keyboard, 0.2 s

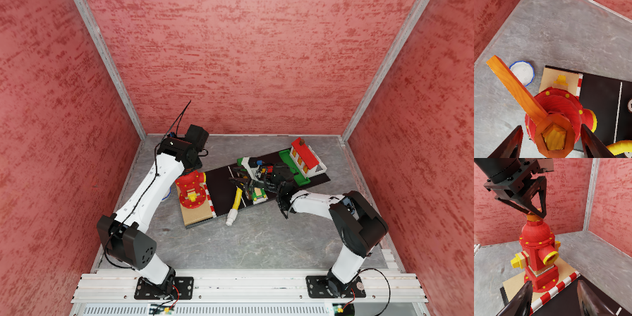R -5 672 462, -95 4 30, 30 1 95, 46. L -193 637 470, -31 83 46, 84 2 54, 58. Camera 886, 1 78 63, 100 -1 0

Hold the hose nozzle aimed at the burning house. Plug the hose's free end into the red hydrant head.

R> d11 f1 w6 k5 e5 j1 x1 L> d9 r25 s10 k1 e3
